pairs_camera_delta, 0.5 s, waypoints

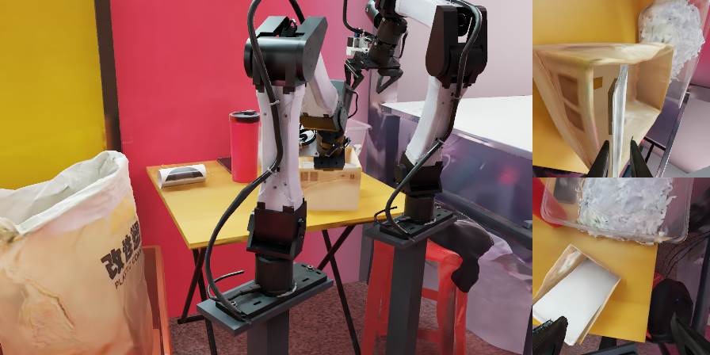R 247 -221 1311, -24 71 66, 87 -14 47, 91. L 144 -38 1220, 7 32 95, 4 -95 31, 16. Camera 452, 0 -95 -30

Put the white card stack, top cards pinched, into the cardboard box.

R: position x=+0 y=+0 z=+0 rotation rx=+0.1 ry=+0.0 rz=+0.0 grip=+1 | L: position x=-4 y=-55 z=-90 rotation rx=+1.3 ry=-0.3 rz=-0.5 grip=+52
